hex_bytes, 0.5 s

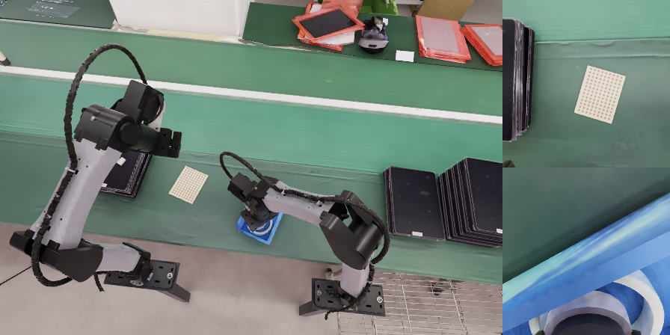R 43 902 315, 0 100 6, 82 -4 57, 51. L -224 626 423, 4 89 46, 99 2 -12, 93. Camera 931, 2 87 49, 100 -2 0

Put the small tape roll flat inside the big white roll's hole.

8057FE805803809800E70800800800800800800000
